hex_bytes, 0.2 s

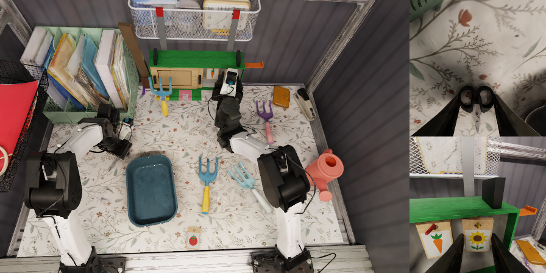R 125 660 588, 15 -13 98, 99 1 -15, 43. L -286 894 393, 5 99 12, 91 0 -41, 57. Camera 908, 5 89 46, 100 -5 0

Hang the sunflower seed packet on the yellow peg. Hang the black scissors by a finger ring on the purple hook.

7F27F88307FB808805FFF800800800800800800D3E
